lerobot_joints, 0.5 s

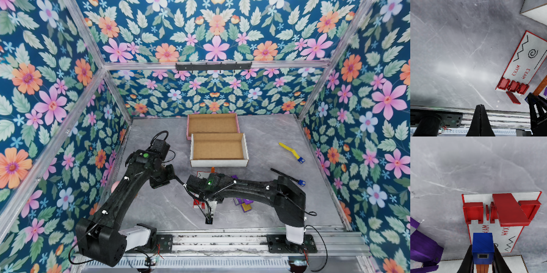R joints 67 111 85 -58 13 -107, 182 36 68, 23 0 -97, 9 100 2, 21. L joints -17 72 67 -75 7 -33, 217 225 162, 11 -14 -98, 28 -95 17, 0. Camera -107 50 910, 61 1 -79, 0 -100 -2
{"right_j1.pos": 66.8, "right_j2.pos": 110.7, "right_j3.pos": 85.3, "right_j4.pos": -58.0, "right_j5.pos": 12.7, "right_j6.pos": -107.2, "right_grip.pos": 22, "left_j1.pos": -16.6, "left_j2.pos": 72.5, "left_j3.pos": 67.2, "left_j4.pos": -74.6, "left_j5.pos": 6.6, "left_j6.pos": -33.5, "left_grip.pos": 0}

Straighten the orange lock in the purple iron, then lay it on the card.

{"right_j1.pos": 66.6, "right_j2.pos": 111.9, "right_j3.pos": 81.3, "right_j4.pos": -53.4, "right_j5.pos": 13.3, "right_j6.pos": -107.5, "right_grip.pos": 0, "left_j1.pos": -16.6, "left_j2.pos": 72.5, "left_j3.pos": 67.2, "left_j4.pos": -74.6, "left_j5.pos": 6.6, "left_j6.pos": -33.5, "left_grip.pos": 0}
